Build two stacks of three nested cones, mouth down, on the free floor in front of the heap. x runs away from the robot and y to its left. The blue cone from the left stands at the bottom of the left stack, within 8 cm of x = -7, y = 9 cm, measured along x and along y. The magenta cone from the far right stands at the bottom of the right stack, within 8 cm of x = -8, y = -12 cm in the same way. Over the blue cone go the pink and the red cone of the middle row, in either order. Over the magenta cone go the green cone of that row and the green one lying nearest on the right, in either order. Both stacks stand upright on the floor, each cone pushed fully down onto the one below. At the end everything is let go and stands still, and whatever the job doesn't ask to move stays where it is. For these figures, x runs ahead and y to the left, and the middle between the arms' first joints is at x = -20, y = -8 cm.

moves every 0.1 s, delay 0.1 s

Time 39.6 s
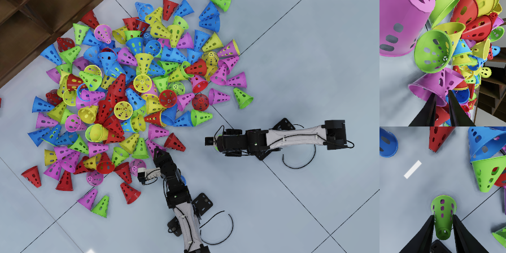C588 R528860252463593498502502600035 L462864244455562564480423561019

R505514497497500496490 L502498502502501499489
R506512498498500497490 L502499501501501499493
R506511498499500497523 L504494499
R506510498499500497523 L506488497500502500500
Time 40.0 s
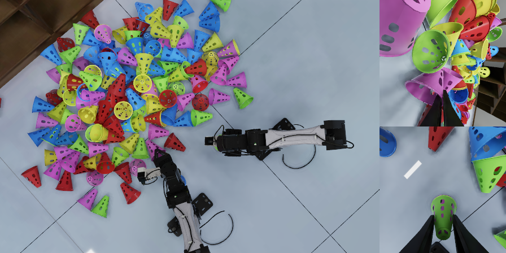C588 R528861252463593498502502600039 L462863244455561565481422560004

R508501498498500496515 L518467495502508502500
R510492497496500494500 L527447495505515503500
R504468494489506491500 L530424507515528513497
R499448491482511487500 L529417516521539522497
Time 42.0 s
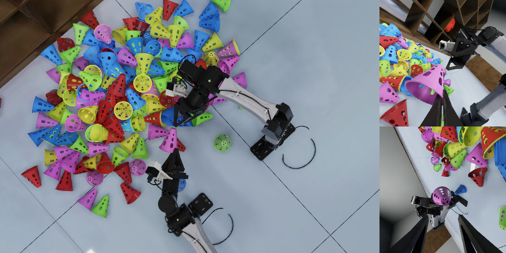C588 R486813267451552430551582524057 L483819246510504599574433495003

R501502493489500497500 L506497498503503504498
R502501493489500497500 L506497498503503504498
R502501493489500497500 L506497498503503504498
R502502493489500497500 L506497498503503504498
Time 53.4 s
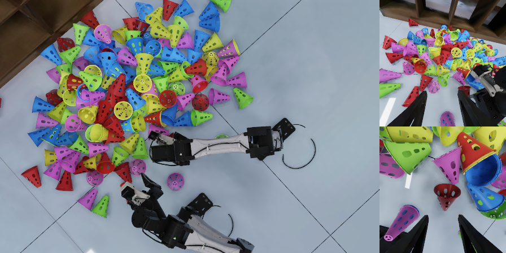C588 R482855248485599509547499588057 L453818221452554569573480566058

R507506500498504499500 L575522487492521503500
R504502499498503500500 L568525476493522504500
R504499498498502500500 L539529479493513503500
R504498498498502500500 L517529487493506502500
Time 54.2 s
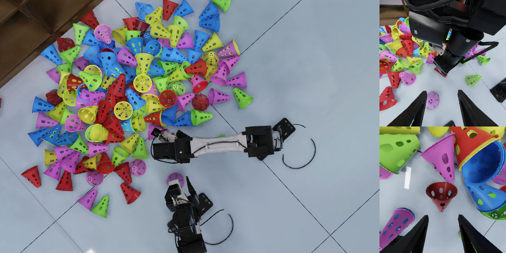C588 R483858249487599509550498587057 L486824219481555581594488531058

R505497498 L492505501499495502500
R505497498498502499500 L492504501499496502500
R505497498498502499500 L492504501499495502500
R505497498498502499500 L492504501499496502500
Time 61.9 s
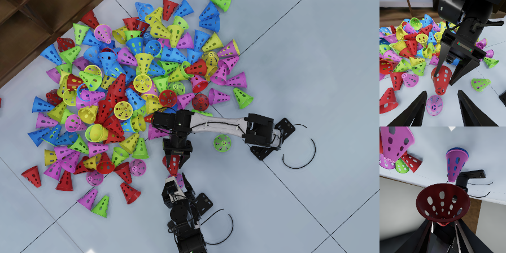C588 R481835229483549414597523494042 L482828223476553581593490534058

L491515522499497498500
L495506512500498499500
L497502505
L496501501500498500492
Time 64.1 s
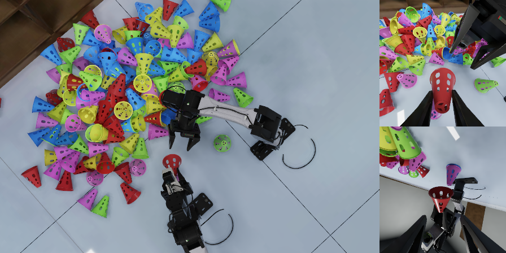C588 R488831249472556422594532489063 L480830226478563574593491536035

R583502555549505518484 L504513440441499487490
R579519554552506512484 L509536441450500488490
R575530557554509509484 L511538449463501491490
R572536557557510505488 L509525463478501496490
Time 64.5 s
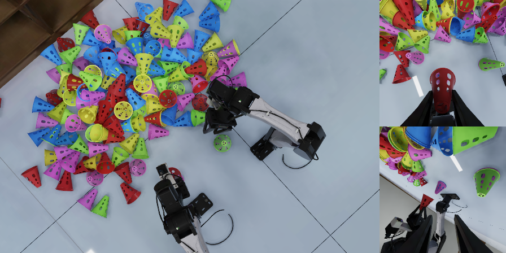C588 R516831262455575452587550497039 L479831217486591539592497539035

R570538558558511502494 L506517473486500498490
R567540559558512497500 L504510479490500499490
R565542560557514492500 L503507482492499500490
R548536555548512491500 L503506483492499500490
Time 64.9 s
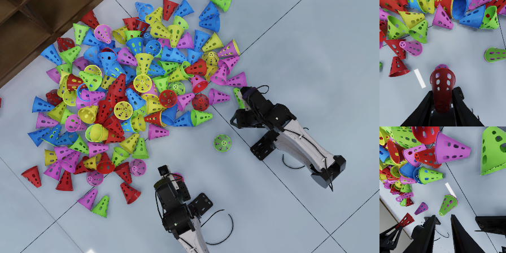C588 R540846273450587497586550509030 L480835213489595531592498538035

R534529550540510490500 L503506483492499499490
R514516544529506493500 L503505484492499499490
R503507539522504497500 L503505484492499499490
R498496534518503500500 L503505484492499499490
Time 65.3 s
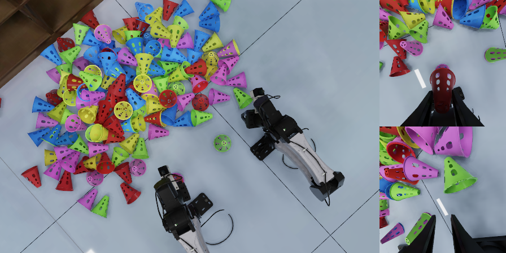C588 R550859280458588522591539516030 L480835213488594531592499538035

R498491529516503501500 L503505484492499499490
R499490524514503500500 L503505484492499499490
R501491521512504500500 L503505484492499499490
R501492520511504500500 L503505484492499499490
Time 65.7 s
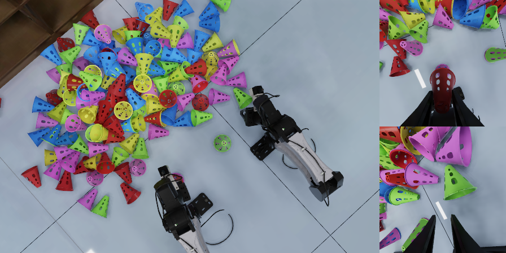C588 R549860283457586527590539518030 L480835213489595530592499538035

R501492519511504500500 L503505486493499499490
R501492519511503500500 L502503489495499499490
R501492519511504500500 L502502493497500500490
R501492519511504500500 L501501496
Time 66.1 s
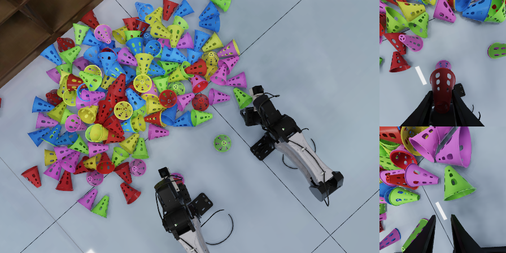C588 R549860283457586527590539518030 L481836210489596526592500539035

R501492518511503500500 L501501497
R501492518510504500500 L501501497
R501492518510504500500 L502501497
R501492518510504500500 L502501498
R501492518510504500500 L502501498
R501492518510504500500 L502501498
R501492518510504500500 L501501498
R501492518510504500500 L501501498
R501492518510504500500 L502501498
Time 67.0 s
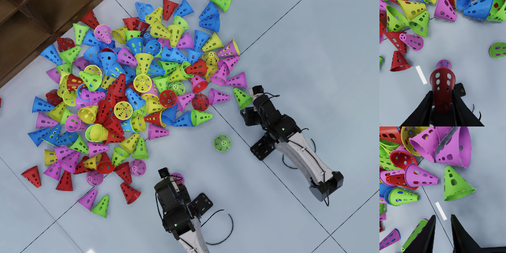C588 R549859284458586528590539518030 L481836210488596525592501539035

R501493516509503500500 L502501498
R501494512507502500500 L502501498
R500496508505501500500 L501501498
R501497505504501500500 L502501498
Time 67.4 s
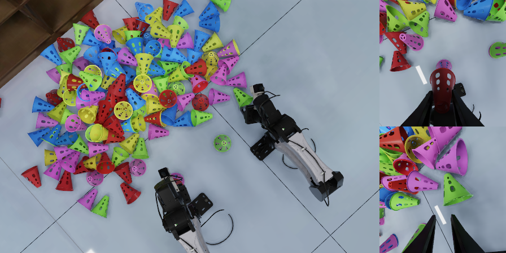C588 R549858287458585533591537518030 L481836210488596525592501539035

R501497504503500500500 L502501498
R501498503 L502501498
R500498503 L502501498
R500498503 L502501498
R500498503 L502501498
R500498502 L501501498
R500498502 L501501498
R500498502 L502501498
R500498502 L502501498
R500498502 L502501498
R500498502 L502501498
R500498502 L502501498
R500498502 L502501498
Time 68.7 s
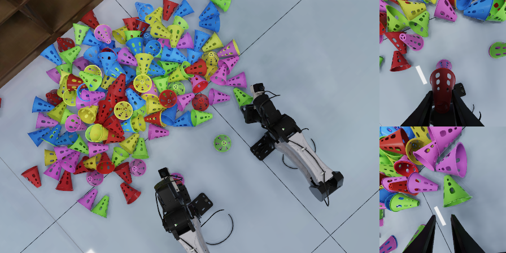C588 R549858288459584535591537519030 L481836210488596525592501539035

R500498501 L501501498
L502501498
L502501498
R496501506502502502500 L500504511502500499490
R492503511504504504500 L498507525506499498490
R488513516503505504500 L498516528508499498490
R485521518502505504500 L498523528510499499490
R487524514500504502500 L499536521508499499490
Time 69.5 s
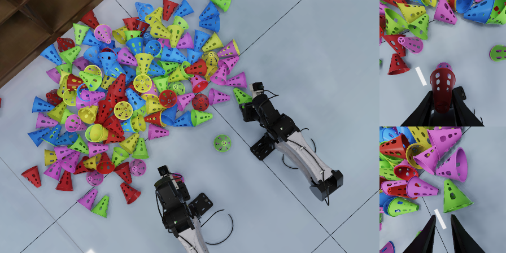C588 R548861291458582539591538518030 L480839212488596527592500540035

R489522509499503500500 L500543517508500500490
R493511505500502501500 L501540514507500499490
R496505503499502501500 L501533513507500500490
R499501501499501501492 L501521513507500499490
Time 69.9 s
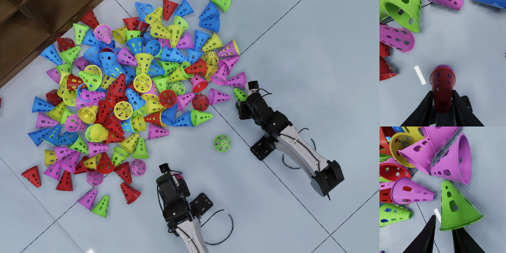C588 R545868292460583538592537516030 L480855212489596525592500540035

R499500500499501500492 L502515511506500499490
R499500499499500500484 L502506510506500499490
R500499500499500500486 L502503509505500499490
R500499500499500500489 L501503507503500499524
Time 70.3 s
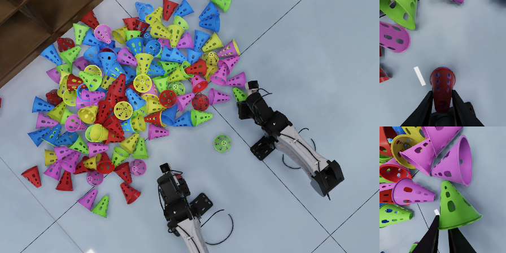C588 R545868293459583538591537517013 L480860212489596526592500540035

R500500499499500500492 L500503506501500499524
R500491496499501500494 L503492504501500498516
R501484493499501501495 L506481503501500496500
R497467482500497503495 L510455508500498491500
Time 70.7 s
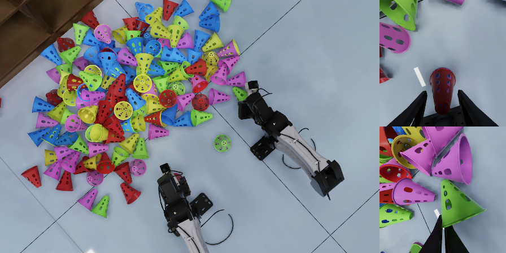C588 R545867292459583538591537517005 L480860212489596527592500540058

R492453472501493505495 L513432513500497486500
R466452460507475514495 L523419527501495474500
R447462454510460520495 L534421533501492462500
R441470451515452523495 L540434544499491451500
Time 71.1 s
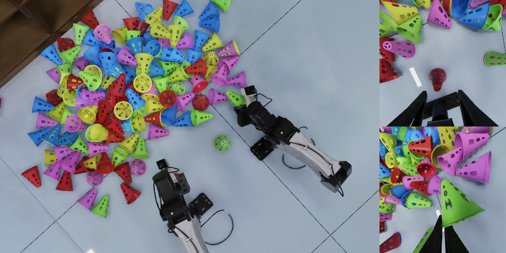C588 R537854284443574536582545537005 L481839220498595530590489541058

R437466452519448528495 L543443553498490445500
R443457449523448532495 L538463567496489439500
R449448446525449535495 L532477577495488435500
R464453455521460530495 L523492575494486438500
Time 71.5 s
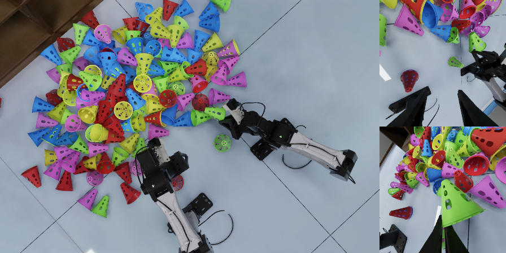C588 R522848271418555513544549575005 L488826239540587528571451550058

R476461466516471524495 L516498572494485442500
R486471479510482516495 L518497553497487458500
R492479486505489511496 L520494539501490472500
R495485489502492507495 L518488524504494483500
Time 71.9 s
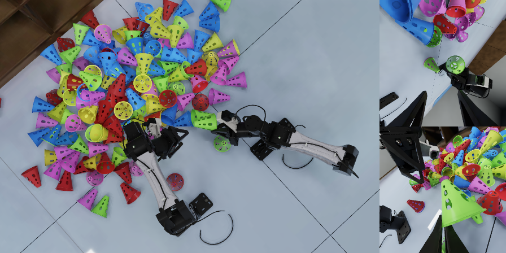C588 R515840263408538497514542590005 L490831258573562529534430563058

R497489490501494505496 L515490515503496488500
R497491491501494505496 L512492508501498490500
R498491492500495504496 L510493505500499492500
R498491493500495504496 L510493504500499493500
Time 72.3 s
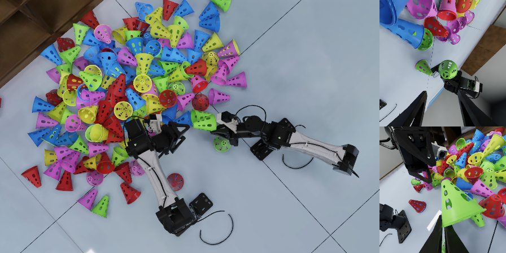C588 R515839262407536496512541590005 L492830262575557534528427562058

R498492493500495504496 L510494503500499493500
R498492493500495504496 L510494503500500493500
R498492492500495504496 L510494503500500493500
R498492493500496504496 L510493503500500493500
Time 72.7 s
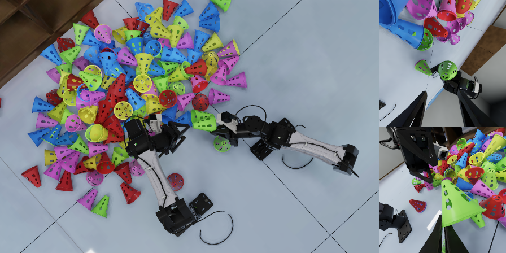C588 R515839262407536495511541591005 L492830262575557534527427563058

R498492493500496504496 L510493502500500493500
R498492494500496504496 L510493502500500493500
R498493494500496503496 L510493503500500493500
R498493494500496503496 L510493502500500493500
R498493494500496503496 L510493502500500493500
R498493494500496503496 L509493502500500493500
R498493494500496503496 L509493502500500493500
R498493494500497503496 L510493502500500493500
R498494496499497503496 L509493502500500493500
R499496497 L509493502500500493500
R499497498 L509493502500500493500
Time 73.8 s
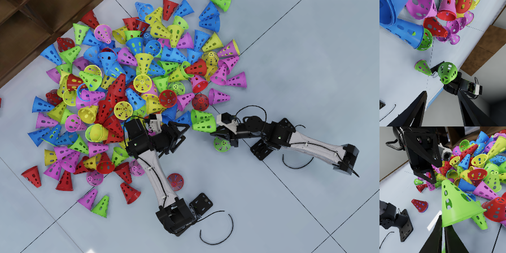C588 R515838260406534492507541591005 L492830262575557534527427562058

R500498499 L509493502500500493500
L509493502500500493500
L509495502500500494500
L507497501499500496500
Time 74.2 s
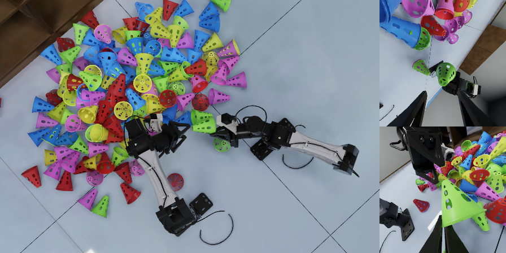C588 R514837260406533491506541591005 L493829263577554535525425562058

L504499500499500497500
hold
hold
hold
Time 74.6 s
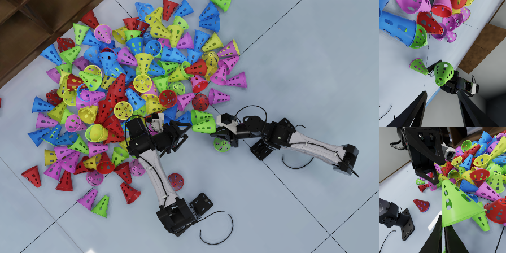C588 R514837260406533491505541591005 L494828263578552535524424561058

hold
R500500500 L504503508502497496500
R500500499 L506505516506494494500
L515510519506494494500
L522509519506496495500
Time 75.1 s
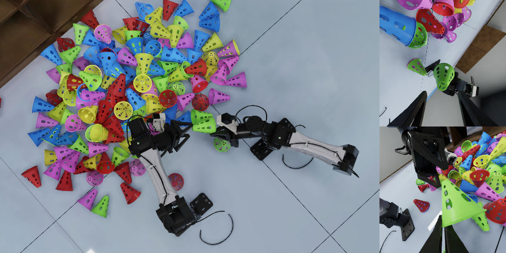C588 R515837260406533491505541591005 L496832264580549536517425563058

L519501514507498499500
L511495509507499501500
L501493507506498502492
L497493505505499502492
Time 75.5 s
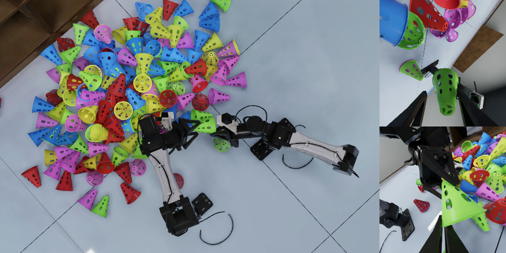C588 R515837260406533491505541591005 L503836266581546536514424564056

L496495505504499502484
L495496504504499502484
L495497504504499503484
R499499502 L495498503503499503484
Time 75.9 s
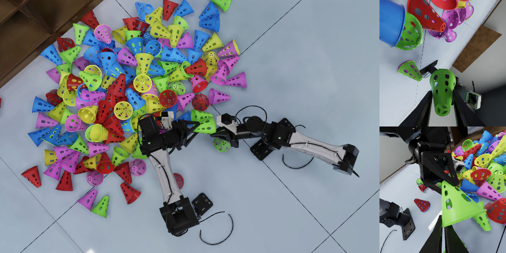C588 R515837259406533490505542591005 L503836267582544537513424563038

R499499502501500500526 L496498503503500503484
R500499501501500500526 L496498503503500503492
R500499501501500500518 L496498503503500503492
L496498503503500503492
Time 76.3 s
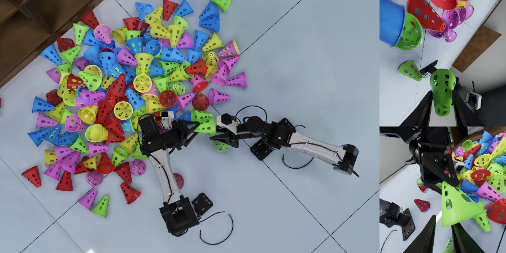C588 R515837259406533490505542591029 L503836267582544537513424563037

L496498503503500503490
L497498503503500503490
R507497507501503499500 L490494502503499503490
R515493513502505497500 L482489502503499502490
